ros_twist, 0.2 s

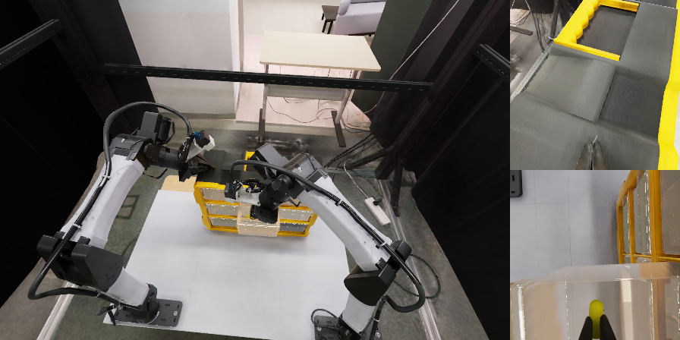R 226 4 277, 1 42 -91, 100 -3 0, 4. L 346 146 327, 30 -77 -57, -94 -35 -1, 0. Camera -86 -14 859, 63 4 -77, 9 -100 2

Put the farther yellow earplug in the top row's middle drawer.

right_twist: {linear: {x: 0.000, y: 0.001, z: -0.003}, angular: {x: 0.00, y: 0.00, z: 0.00}}
right_gripper: {position: 0.017}
left_twist: {linear: {x: 0.000, y: 0.000, z: 0.000}, angular: {x: -0.02, y: -0.01, z: 0.00}}
left_gripper: {position: 0.000}
